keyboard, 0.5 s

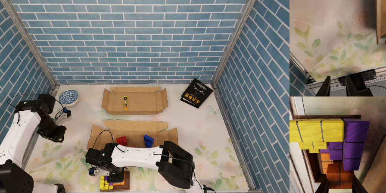R -119 840 222, 2 100 0, -7 0 100, 35. L -391 726 347, -1 100 0, 94 1 -33, 25. Camera 895, 0 77 64, 100 0 0

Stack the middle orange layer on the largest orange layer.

R> a9 f3 w6 j1 x6 L> x1
